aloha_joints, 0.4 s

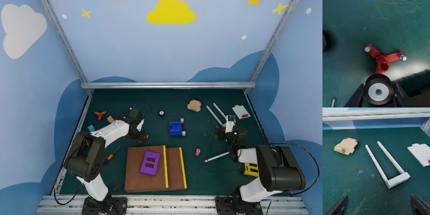R joints -1 90 22 41 -2 0, 384 -312 78, 89 0 -45, -1 -100 -1, 92. L joints -22 99 61 -38 -1 -6, 331 180 46, 24 -7 -97, -27 -96 1, 41. Camera -126 36 892, 63 1 -78, 0 -100 -1
[-0.376, 1.724, 1.072, -0.658, -0.017, -0.097, 0.44, -0.011, 1.563, 0.387, 0.712, -0.031, 0.009, 1.00]

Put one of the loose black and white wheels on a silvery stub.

[-0.381, 1.730, 1.065, -0.647, -0.018, -0.099, 0.00, -0.011, 1.563, 0.387, 0.712, -0.031, 0.009, 1.00]
